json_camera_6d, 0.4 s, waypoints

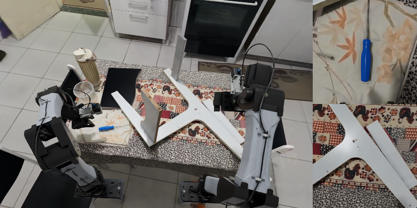R 268 -4 689, -1 4 100, 100 3 1, 92. L -302 83 854, 45 37 81, 24 82 -52, 40. Camera 891, 2 -51 -86
{"right": {"position": [0.268, -0.004, 0.689], "rotation": [0.033, -0.999, 0.037, 0.999, 0.034, 0.011], "gripper": 0.092}, "left": {"position": [-0.302, 0.083, 0.854], "rotation": [0.858, -0.429, -0.282, 0.241, 0.822, -0.516], "gripper": 0.040}}

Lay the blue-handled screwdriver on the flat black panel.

{"right": {"position": [0.268, -0.004, 0.689], "rotation": [0.033, -0.999, 0.037, 0.999, 0.034, 0.011], "gripper": 0.092}, "left": {"position": [-0.303, 0.084, 0.860], "rotation": [0.857, -0.399, -0.326, 0.195, 0.837, -0.511], "gripper": 0.040}}
